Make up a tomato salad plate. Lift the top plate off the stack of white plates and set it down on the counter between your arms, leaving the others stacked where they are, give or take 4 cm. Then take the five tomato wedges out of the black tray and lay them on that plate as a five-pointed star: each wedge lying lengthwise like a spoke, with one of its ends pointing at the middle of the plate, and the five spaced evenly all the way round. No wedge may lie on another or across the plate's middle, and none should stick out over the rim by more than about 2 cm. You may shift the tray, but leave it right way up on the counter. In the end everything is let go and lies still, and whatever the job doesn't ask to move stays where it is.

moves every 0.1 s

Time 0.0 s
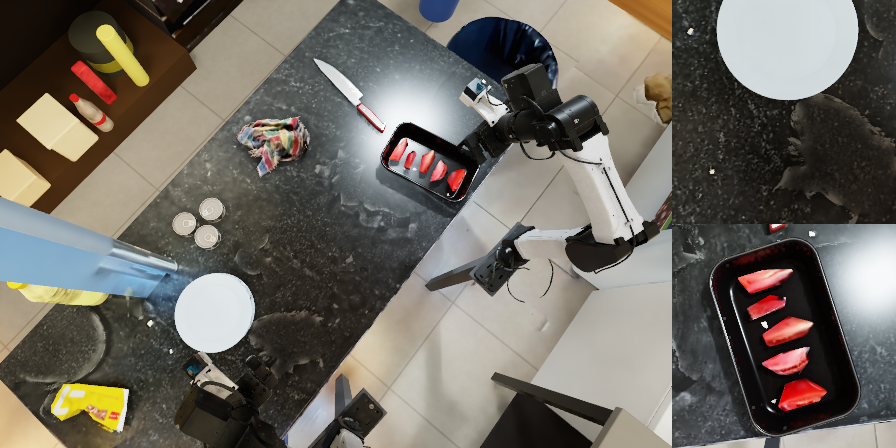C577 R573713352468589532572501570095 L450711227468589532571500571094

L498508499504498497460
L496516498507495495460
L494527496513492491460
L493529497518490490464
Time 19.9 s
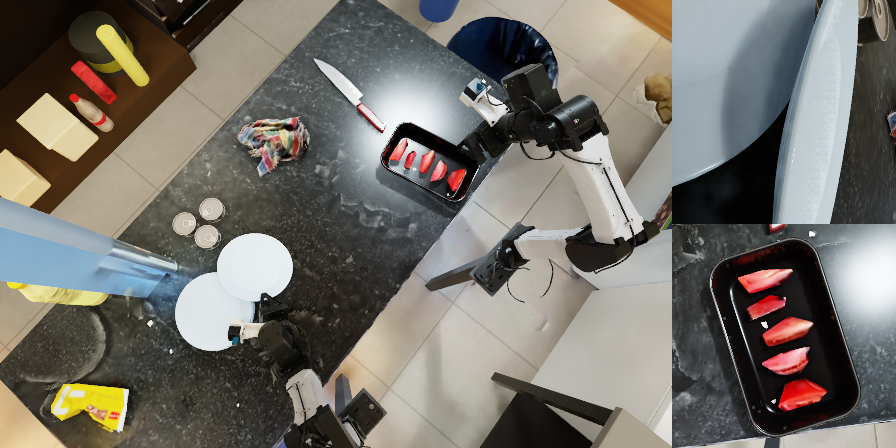C577 R573713352468589532572501570095 L451773270458552574507420560006

L501503497498500501494
L501503498498500501494
L501503498
L501503497
L501503497
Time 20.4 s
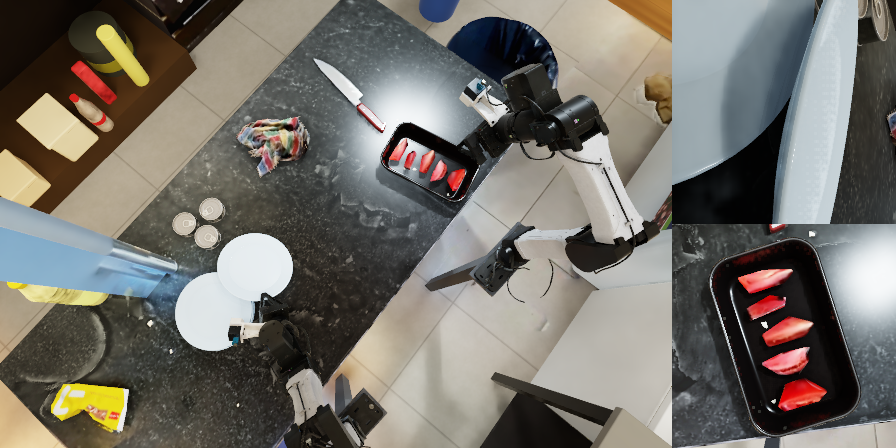C577 R573713352468589532572501570095 L452773270458552574507420560006

L501503497
L501500498501500497494
L502496499504500495494
L503491499507500491494
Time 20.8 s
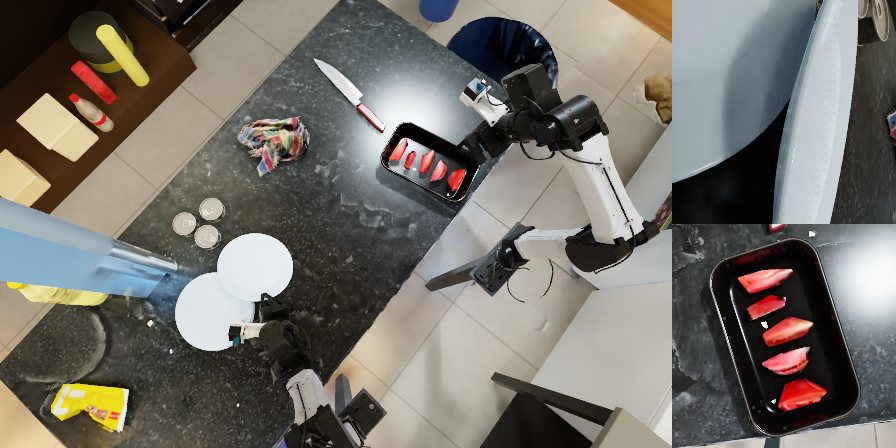C577 R573713352468589532572501570095 L452773270458552574506420560006

L504486501510501489494
L504482502513501487494
L501476504515500486494
L499472506518498485494
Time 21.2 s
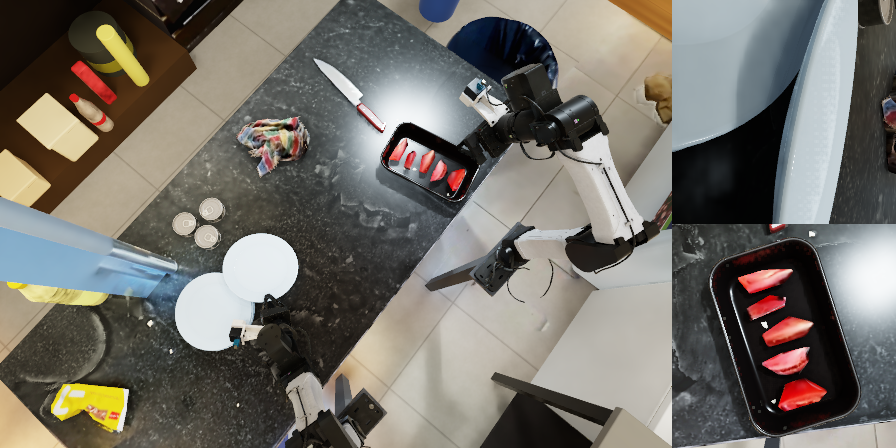C577 R573713352468589532572501570095 L454773269465553577499417556006

L499468507519498485494
L499466508519498486494
L498465508520498488494
L497467509517499491494
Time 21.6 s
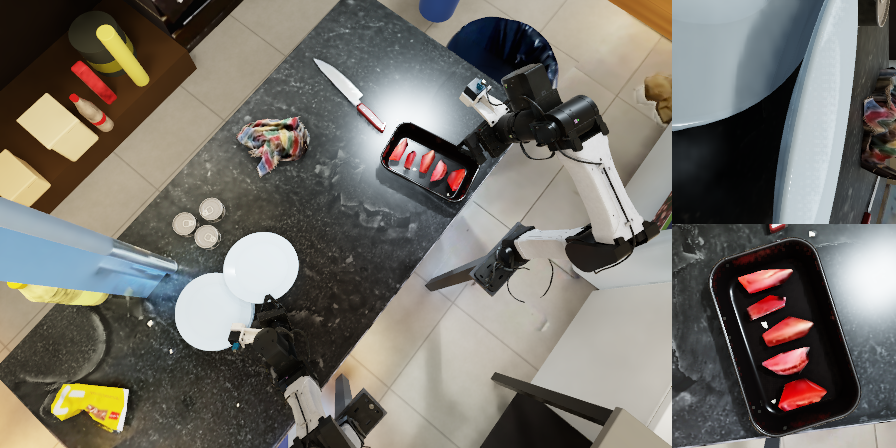C577 R573713352468589532572501570095 L455771268469552580487414550006

L496469509515499495494
L495470509514500498494
L495470509513499499494
L494470509513500500494
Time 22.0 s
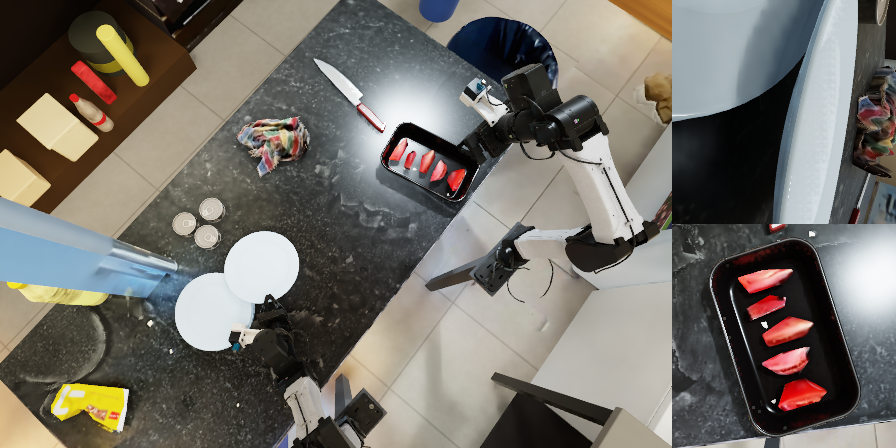C577 R573713352468589532572501570095 L455770268471551581484414548006

L494470509512500500494
L494472509511500501494
L495474509510500503494
L497478509508501504494
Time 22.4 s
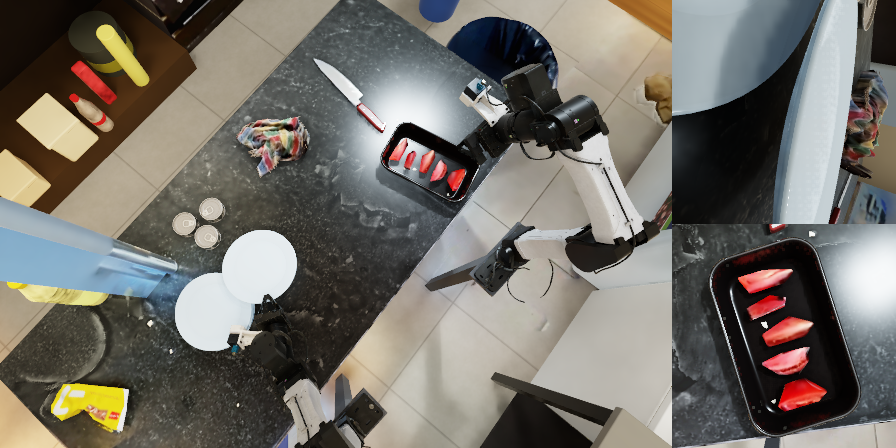C577 R573713352468589532572501570095 L454768269471548583479412543006

L497481509507502504494
L497485507505501504494
L497489505503501504494
L497492504502500503494
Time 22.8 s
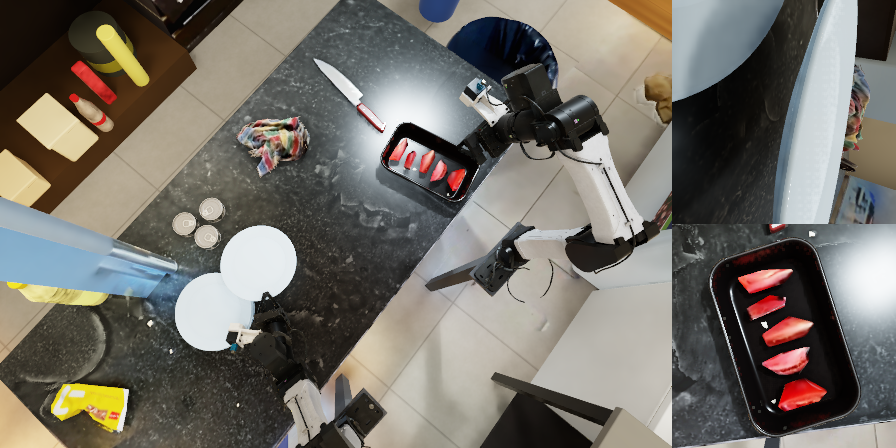C577 R573713352468589532572501570095 L454765270471544585482410540006

L497495503
L498496503
L498498502
hold
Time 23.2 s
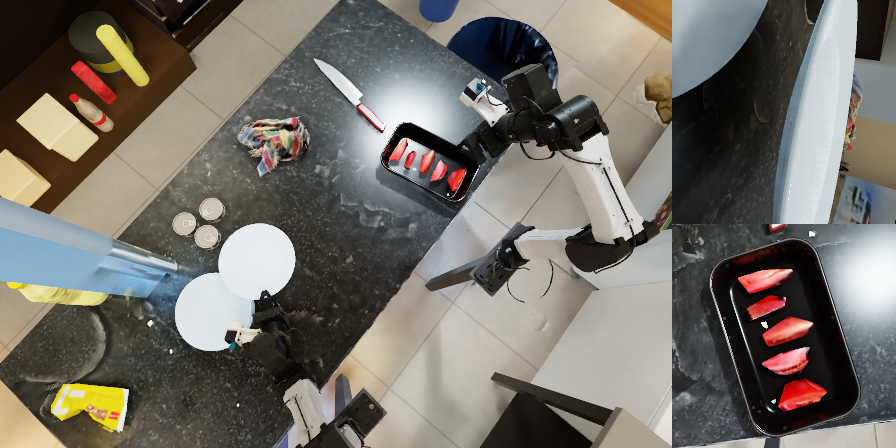C577 R573713352468589532572501570095 L454763271471542586483409538006

hold
L500502499
L499502499
L499502499
L500502499
hold
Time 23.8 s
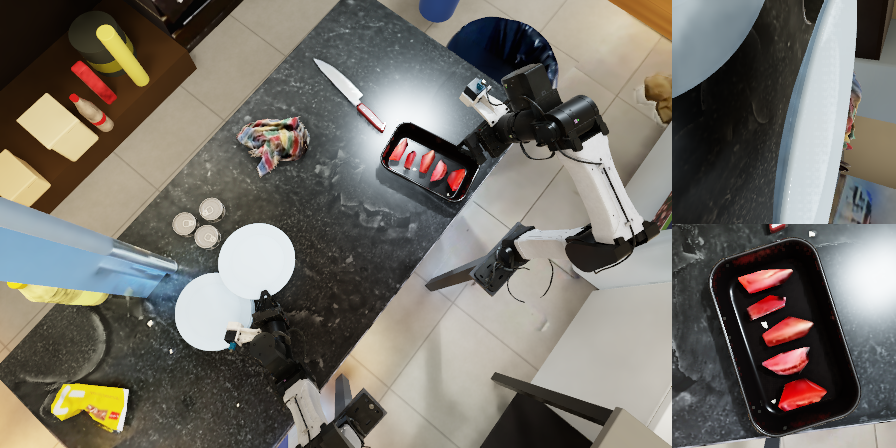C577 R573713352468589532572501570095 L453763271470542586483409538006

hold
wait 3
L513503503500503500494
L525504507500506500494
L538505510500509499494
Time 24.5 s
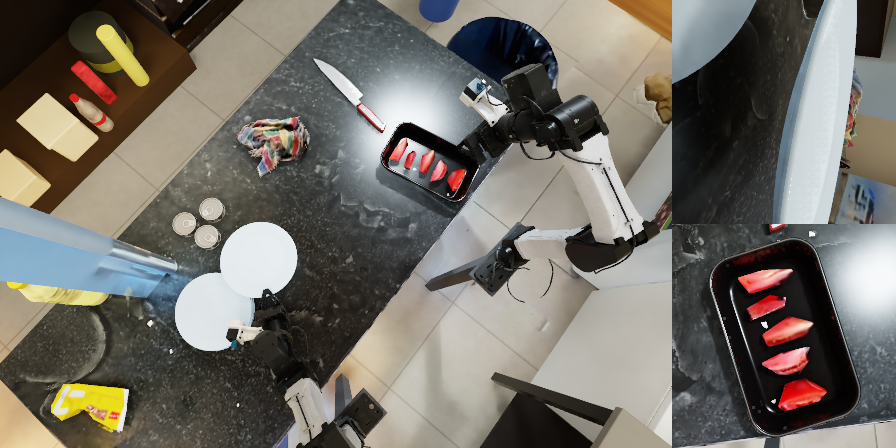C577 R573713352468589532572501570095 L456763272472542586485409539006

L547506510500512499494
L536507504499508499494
L534507503500507499494
L535507505500507499494
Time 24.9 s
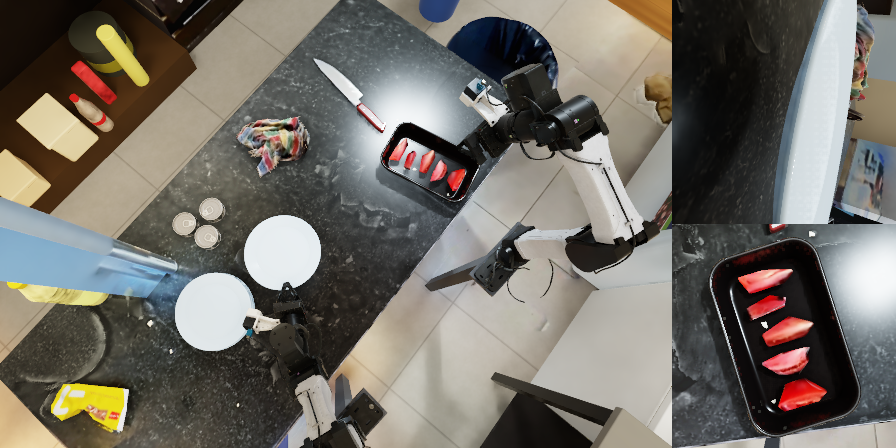C577 R573713352468589532572501570095 L468764276482542589490409541006

L530506503500505499494
L534509504500506498494
L535512504500505498494
L528512502500503497494
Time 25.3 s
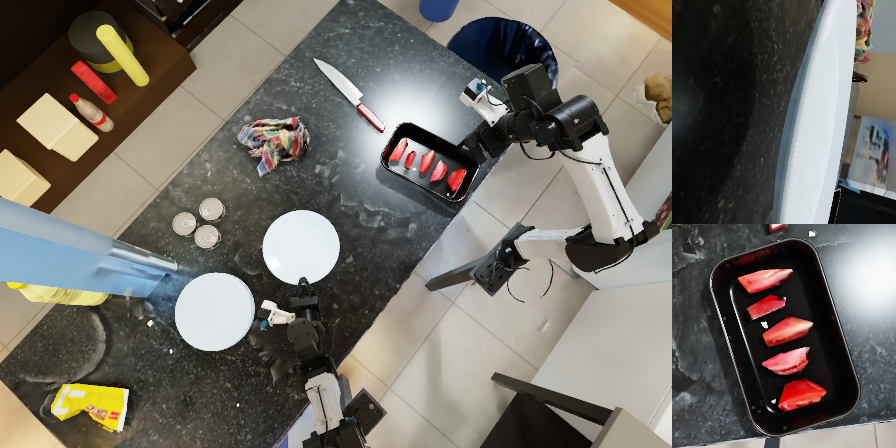C577 R573713352468589532572501570095 L479764279489541591496409541006

L531517503499502497494
L532523503498501497494
L524522501498499497494
L527524501498499497494
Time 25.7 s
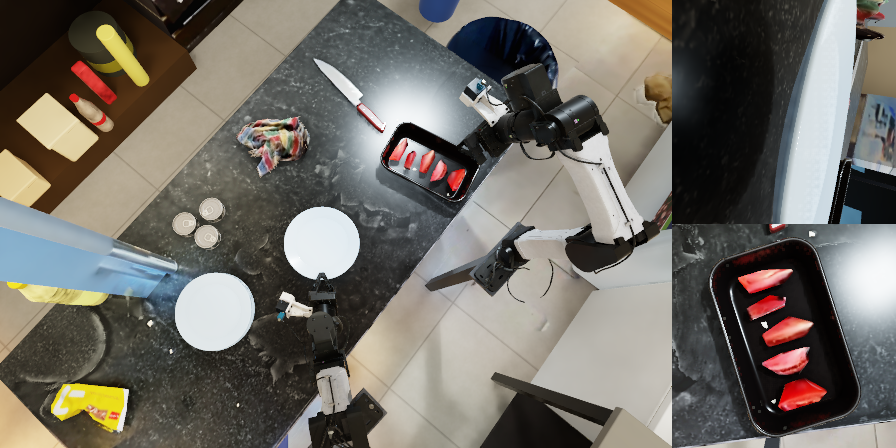C577 R573713352468589532572501570095 L490768282495542591498409541006

L524523501499497497494
L518520501500496498494
L518520500500496498494
L513517499500496498494
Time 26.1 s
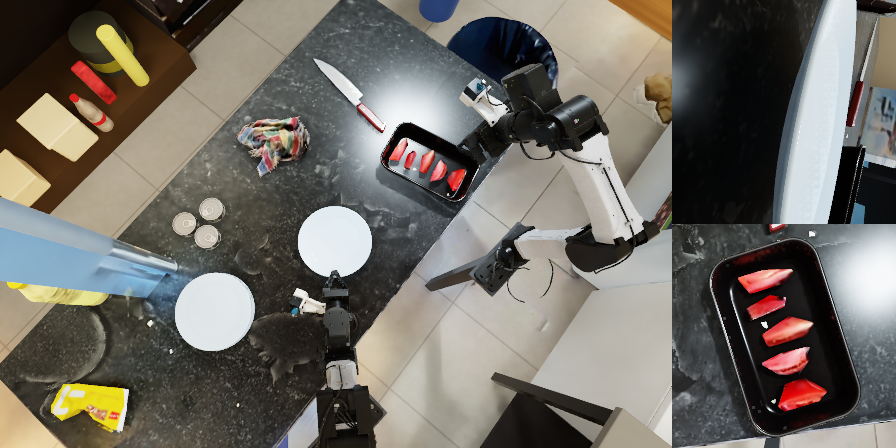C577 R573713352468589532572501570095 L498773284496542591498409542006

L511516499500495498494
L509515498500495498494
L507513498500496498494
L502509498500496498494
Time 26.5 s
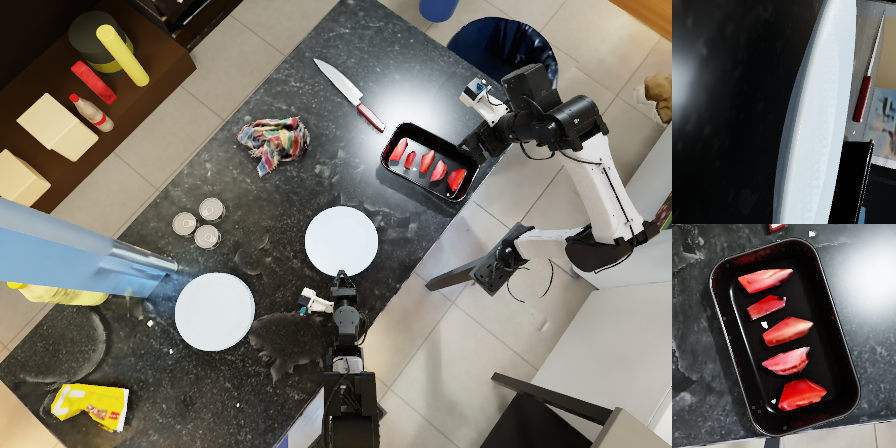C577 R573713352468589532572501570095 L502777285496542591498409542006

L499509497500496498494
L498510497500496499494
L500514497499497499494
L501516497499497499494
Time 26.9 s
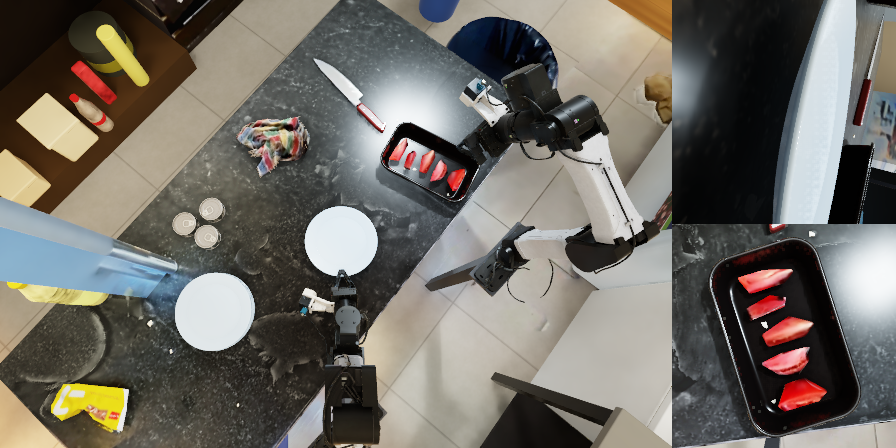C577 R573713352468589532572501570095 L502778285494542591497409542006

L501514497499497498494
L500510497500497498494
L499506497500498498494
L499506497
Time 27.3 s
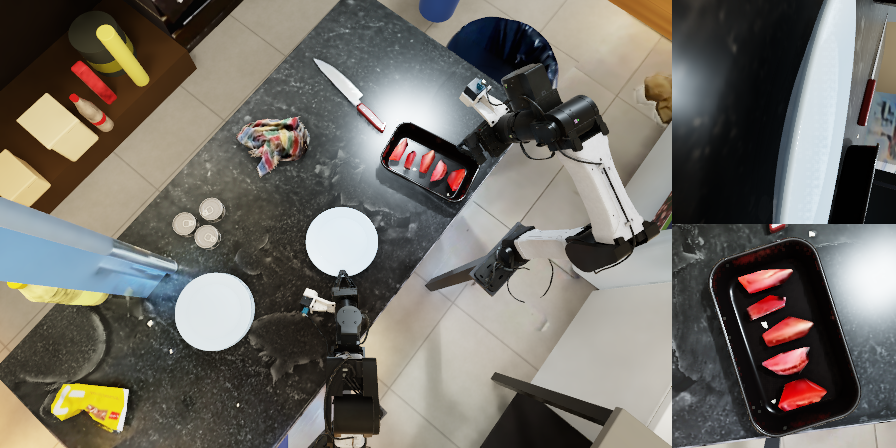C577 R573713352468589532572501570095 L503780285494541591497409541006

L499506497
L499507496
L499507496498498499494
L499507496
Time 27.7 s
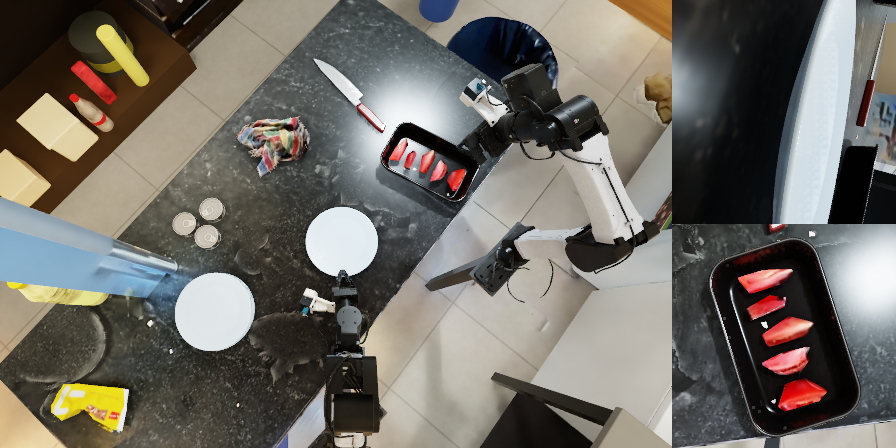C577 R573713352468589532572501570095 L503780286494541591496409541006

L499505496
L499505497
L500505497
L500504497
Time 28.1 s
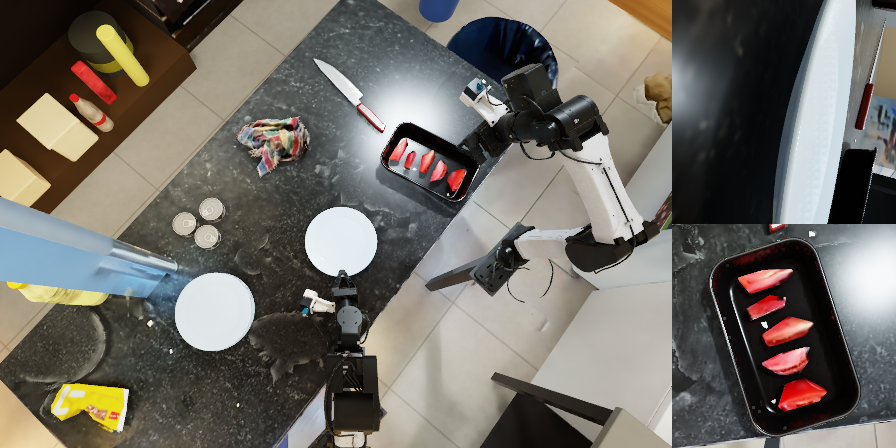C577 R573713352468589532572501570095 L503780286493541591495409541006

L500504497
L500504497
L500504497
L500504497
L500504497
L500504497
L500504497
L500504497
L500504498
L500504498
L500504498
L500504498
L500503498
L500503498
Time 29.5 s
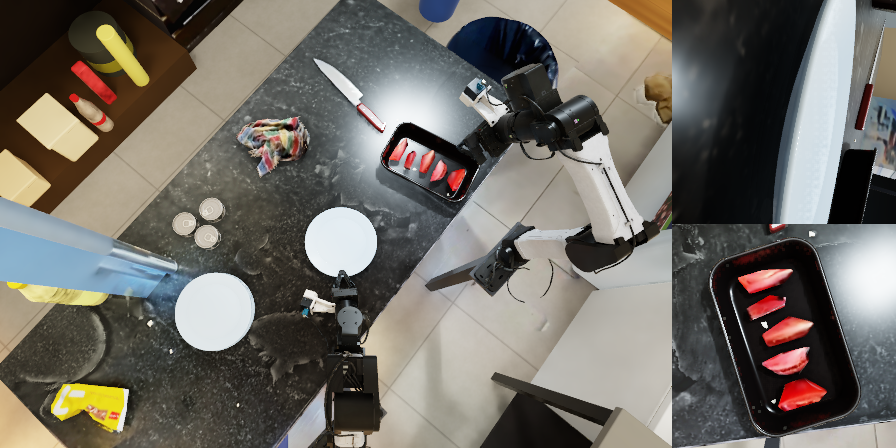C577 R573713352468589532572501570095 L503780285493541591495409541006

R496506501498504500460 L500503498499500500514
R493513503496509499460 L500503498499500500514
R488522505493516498460 L500505494499500500512
R484530508491521497479 L501505492
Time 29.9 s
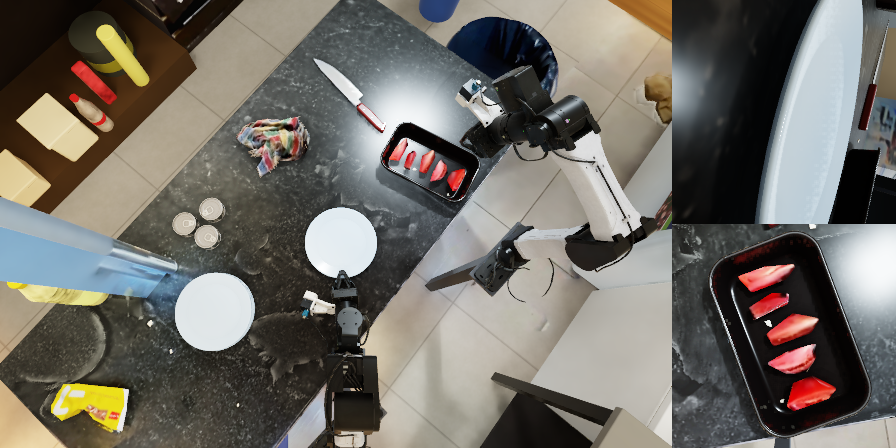C577 R571716352471591530577504564041 L503781284493542591495409542018

R483533510490525497488 L501504487
R484534511490527497500 L502502485
R485532511491528497500 L502502482
R484532511491529497500 L502501482
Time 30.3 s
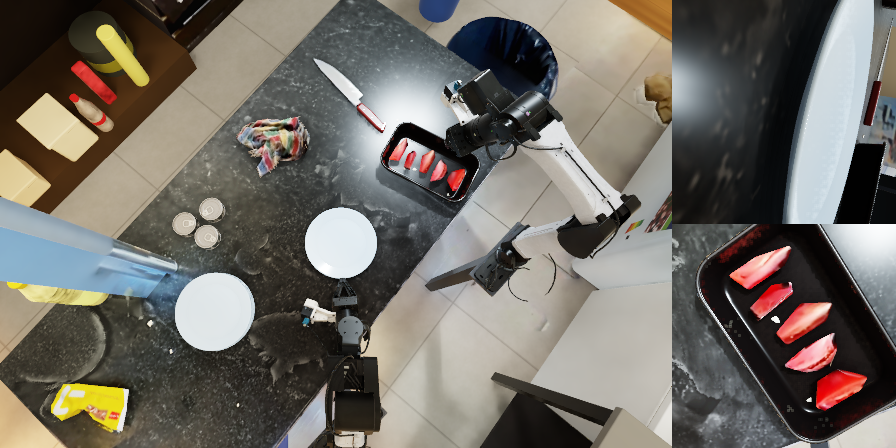C577 R565727354480595524589507545035 L503782278493542590496409542019

R484532510491529497500 L502490481
R484533509491529497500 L502479480
R487530508492526497500 L499466480501499499500
R489526507493524497500 L495466478497499499500
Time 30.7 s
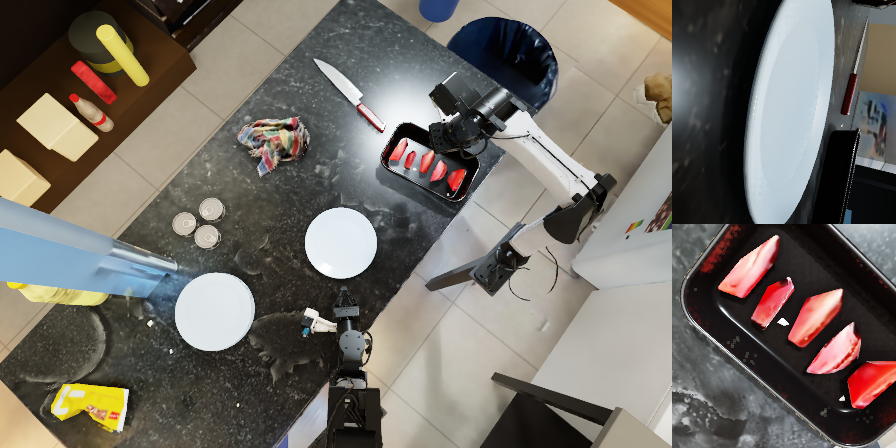C577 R560737357489598518598507520035 L504771273494536593496407535019

R490523506494521497500 L492476476492499499500
R490521505495520497500 L486493469485500499500
R489519506495519497500 L479509464478500499500
R488518506495518497500 L478514462475502499500
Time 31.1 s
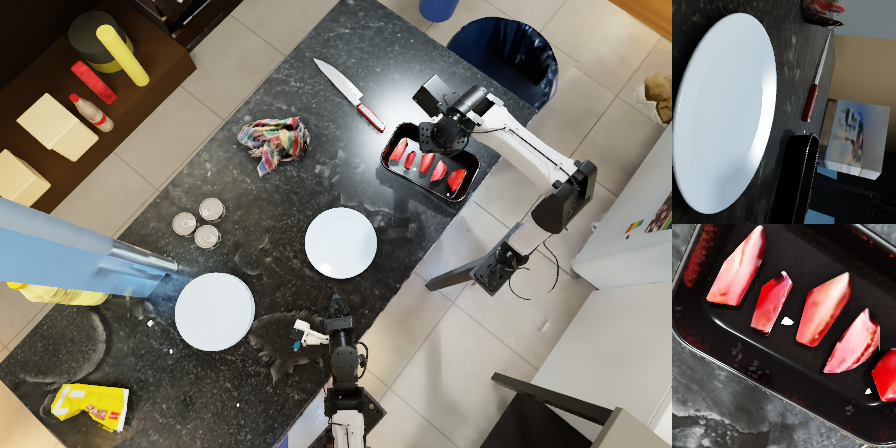C577 R556744358494599512600505501035 L497758266489534593494406534019

R488518507495518497500 L480510464476504499500
R488520505494518497500 L483505465477506498500
R488520504494518497500 L485502465478506497500
R488524503494518498500 L487499465479507497500
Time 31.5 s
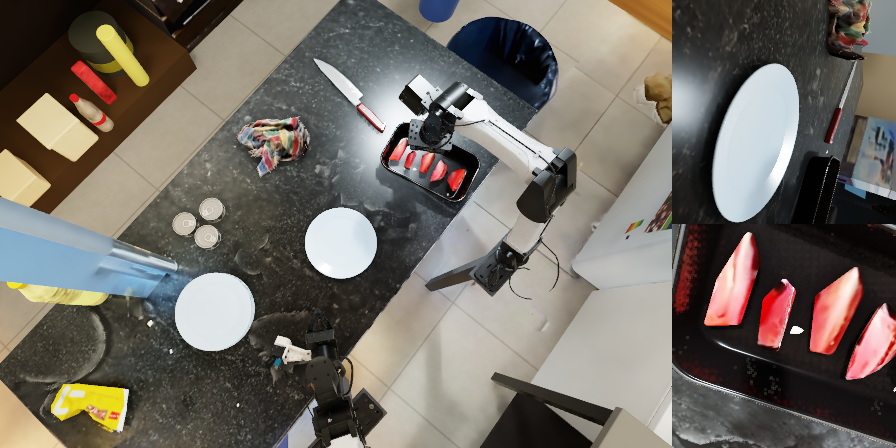C577 R553751360499600507599502484035 L486754257486547587492412546019

R488526501494517498500 L491498467481508496500
R489526500494515498500 L494498471484508496500
R491523500494512498500 L499498475487509496500
R494516499496509499500 L505499483490509496500
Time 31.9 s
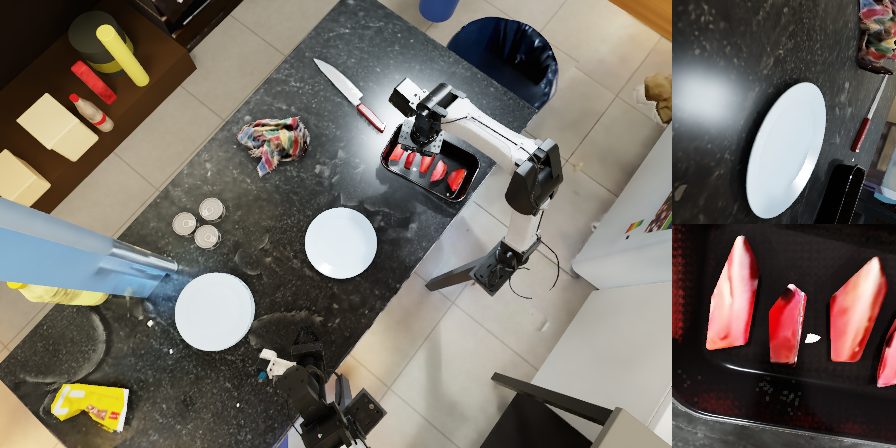C577 R550759361501600502596500471035 L480751250488558581491418557019

R496513499497506499500 L505496486493508496500
R497512498498504499500 L504495489494506497500
R499516497498503498500 L501493490496505498500
R501518496497502498500 L501493492496504498500
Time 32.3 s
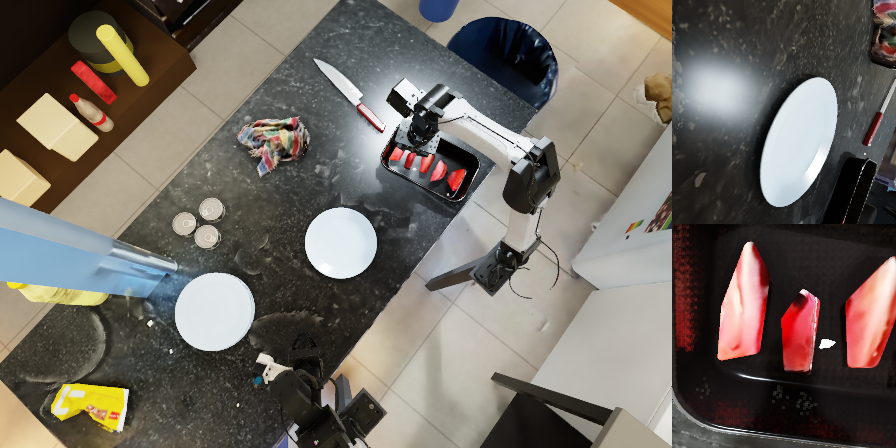C577 R548761362499600503594502467035 L480750247491561579492421561019

R502518495497501497500 L501493493497504498500
R501517495497501497500 L501492494497504498500
R502517495497501497500 L500492494498504498500
R502517494497501497500 L500491494498503498500
